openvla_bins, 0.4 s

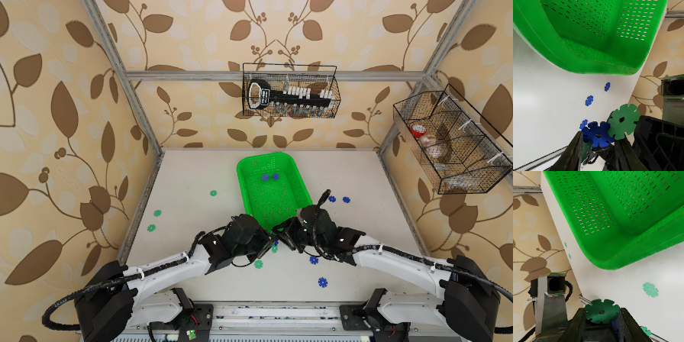R 70 207 780, -71 10 70, 50 77 39, 31. L 53 234 775, 70 12 70, 51 -77 -37, 31. Camera 882, 0 -64 -77

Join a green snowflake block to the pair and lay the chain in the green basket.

128 128 128 127 128 128 55 129 120 128 130 130 129 54
